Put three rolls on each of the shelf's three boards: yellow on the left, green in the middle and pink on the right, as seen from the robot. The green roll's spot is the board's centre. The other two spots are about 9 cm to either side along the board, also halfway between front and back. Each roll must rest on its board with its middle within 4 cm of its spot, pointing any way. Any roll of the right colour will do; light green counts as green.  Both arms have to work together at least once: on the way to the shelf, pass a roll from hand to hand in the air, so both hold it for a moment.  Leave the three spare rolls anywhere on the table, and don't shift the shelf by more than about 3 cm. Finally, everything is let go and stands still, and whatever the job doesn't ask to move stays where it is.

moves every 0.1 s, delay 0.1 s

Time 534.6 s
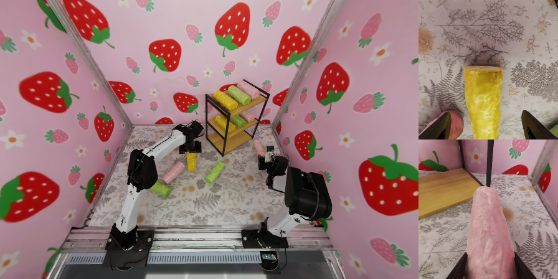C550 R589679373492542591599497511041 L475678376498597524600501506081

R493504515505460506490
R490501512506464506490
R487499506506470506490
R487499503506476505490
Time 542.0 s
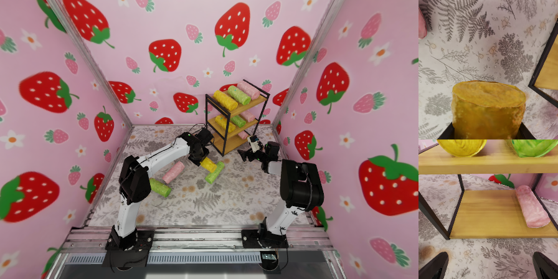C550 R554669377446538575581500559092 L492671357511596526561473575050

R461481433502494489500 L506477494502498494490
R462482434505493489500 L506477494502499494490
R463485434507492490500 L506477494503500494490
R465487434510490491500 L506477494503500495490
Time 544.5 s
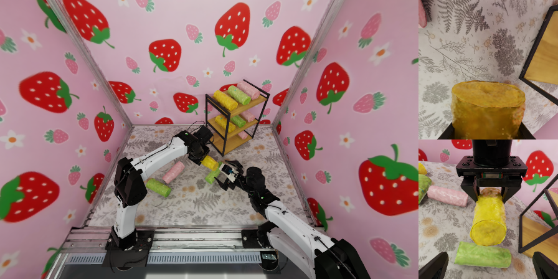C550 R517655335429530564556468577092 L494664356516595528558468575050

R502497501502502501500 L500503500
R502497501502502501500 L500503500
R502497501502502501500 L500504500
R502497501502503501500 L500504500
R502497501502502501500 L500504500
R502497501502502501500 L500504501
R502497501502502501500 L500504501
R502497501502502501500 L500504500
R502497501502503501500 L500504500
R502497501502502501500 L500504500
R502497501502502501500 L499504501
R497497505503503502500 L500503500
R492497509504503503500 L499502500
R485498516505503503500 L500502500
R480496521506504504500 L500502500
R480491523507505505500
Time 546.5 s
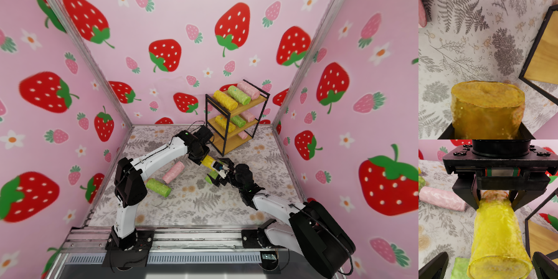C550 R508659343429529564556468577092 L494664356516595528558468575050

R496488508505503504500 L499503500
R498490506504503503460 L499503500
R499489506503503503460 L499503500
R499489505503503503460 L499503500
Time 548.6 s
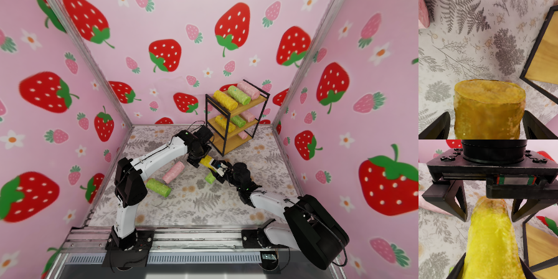C550 R507659345430528566558468575041 L494662355515595527558469575083

R541505499499504507490 L497469485504513503500
R555510495498505509490 L500484484506523506500
R561508492498505511490 L504495485509530508500
R562507492498506513490 L506505487511536510500
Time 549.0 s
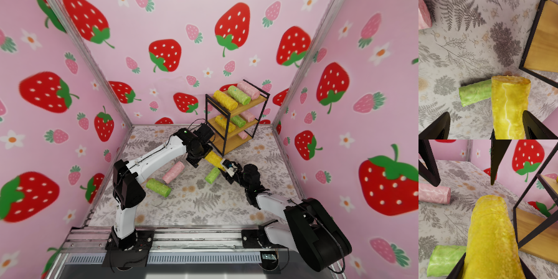C550 R526666346437529572568476569041 L495658350516595527571470564083

R561505494499506514490 L509509491513539510500
R557504505498505514490 L511508495516541509500
R555507514497504514490 L513506497518541508500
R546506525498501513490 L514504498519541507500
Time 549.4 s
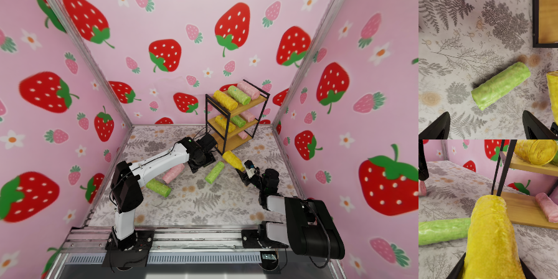C550 R550672349445528579580491559041 L497668345515595526592477530083

R540500535502498512490 L516502500520541506500
R530497534505495509490 L516502500520541506500
R523498528505494508490 L516502500521541507500
R513499517504494506490 L516501500521540506500
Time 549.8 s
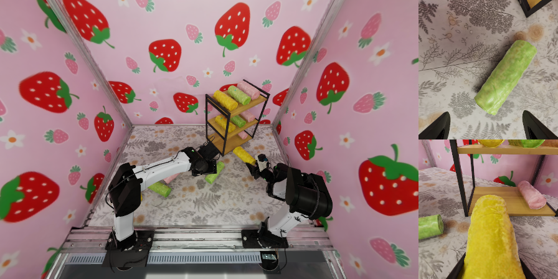C550 R564675362444523580582500557041 L500675341519594530598484489083

R508500511503495504490 L516500500521539506500
R503498503503496503490 L515496502520533505500
R500497499502497502490 L514492504518529503500
R499497497502498502490 L512488506516522501500
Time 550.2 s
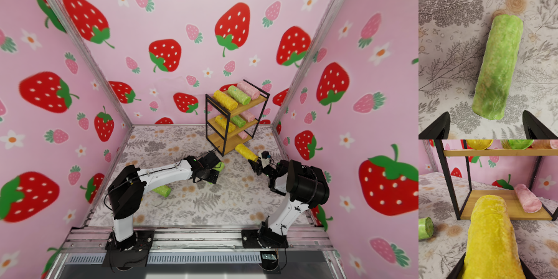C550 R567676365441520578580501560041 L503682339523592533589494455083

R498497497 L509486506514517500500
R499498498 L507484507511511499500
R499498497 L506482507509507498500
R499499497 L505482507507504497500
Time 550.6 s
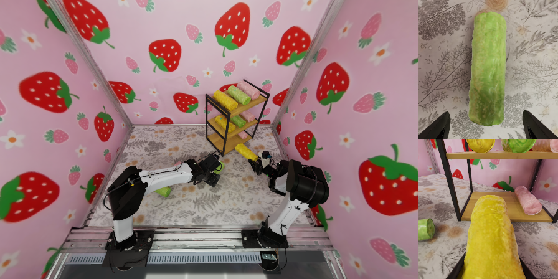C550 R566676365441518578580501560041 L505683339525590535582499443083

R499499497 L503482506506502497500
R499500497 L502483506506501497500
R499500497 L502483505505501497500
R499500497 L502483505505501498500
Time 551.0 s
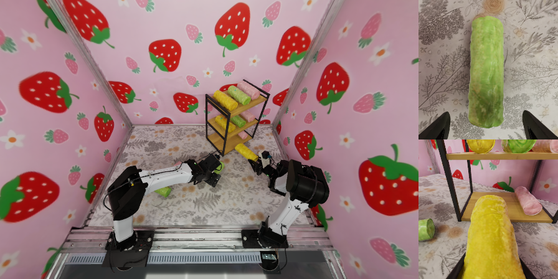C550 R566675365441518578580501560041 L505682339526590536582500442083

R499500497 L502483505505501498500
R499500497 L502483505505501498500
R500500497 L502483505505501498500
R500501497 L502483505505501497500
R500501497 L502483505505501497500
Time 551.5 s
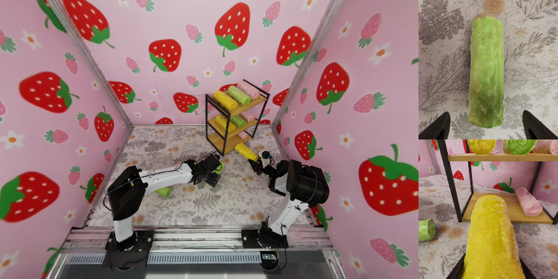C550 R567675365440517578579501561041 L505682339526589536582500442083

R499502498 L502485504504501498500
R499502498 L502488504504500498500
R499502498 L501490504503500498500
R499502498 L502490503503500498500
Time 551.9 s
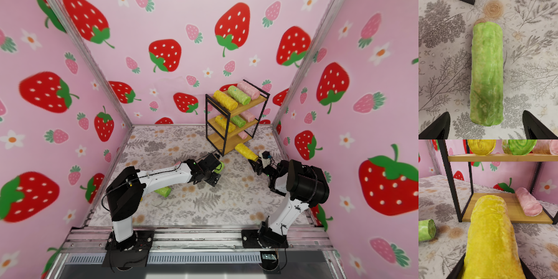C550 R566675365440517578579501561041 L505681339527589537581500442083

R499502498 L502490503503500498500
R499502498 L502490503503500498500
R499502498 L502490503503500498500
R499501498 L502490503503500498500
L502490503503500498500
L502491503503501498500
L501493503
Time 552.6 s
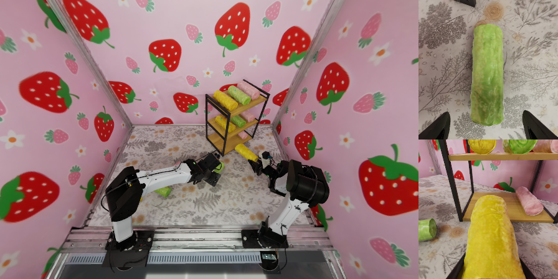C550 R566675365440518578579502561041 L506679340527588539582500442083

L501496502
hold
hold
hold
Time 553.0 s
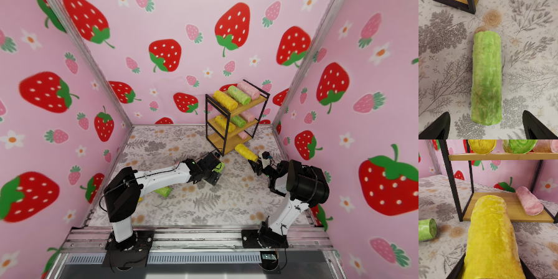C550 R566675364440518578579502561041 L506678340529587540581500442083

R497501506 L500509502
R493502512 L502517503
R485505524501500500490 L504530505
R480506536 L505542508
R473507545504502500490 L505547508
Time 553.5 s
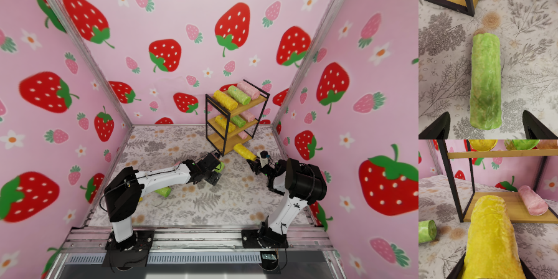C550 R562678369438518576578504563041 L508681341530586541581499441083

R470506550506503501490 L504546506498500503500
R467506552507505502490 L503535506
R465505552507505503490 L502527506
R468502548507506502490 L501523505
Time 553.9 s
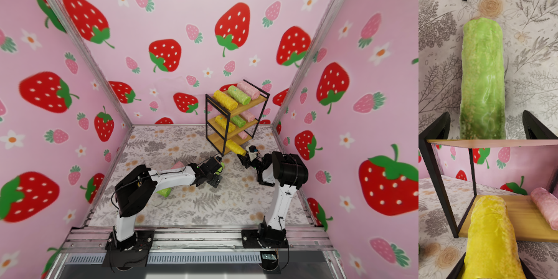C550 R549683382435515575576504565041 L509690342529587540581500441083

R471501545507506502490 L499522504
R478501538506507502490 L497523503
R481502533505506502490 L496523502498500502500
R486502526503506501490 L495522502498500502460
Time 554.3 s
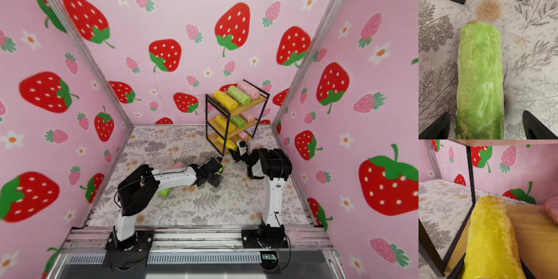C550 R538685393436511576576503565041 L510691343531586541580500441083

R489501523503505501490 L495521501498499503460
R492500519503505500490 L495520501497499503460
R494502517502504500490 L495519501497499503470
R495504514501504500490 L495519501497499503475
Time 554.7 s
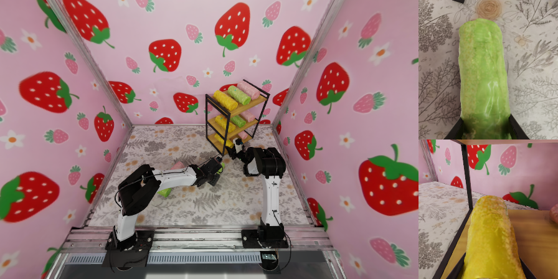C550 R535686398437509577577502563041 L510692343531586542580500440041

R496504513501503500490 L495518501497499503475
R497504510500503500533 L495511501497499503475
R498503507500503500533 L495503501497499503490
R499503506500503500525 L494486501497501504490
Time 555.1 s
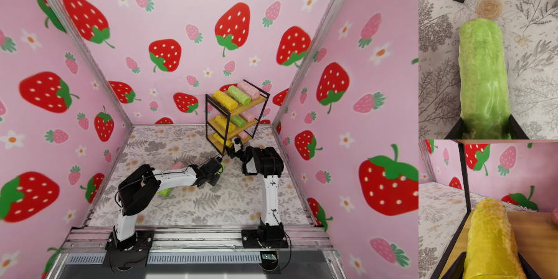C550 R534686400437508578578501563072 L510692343531586541580500440041

R499503505 L494469502497503504490
R499503505 L491457503498513506490
R499503505 L489448504499522507490
R499503505 L489451505500531509490
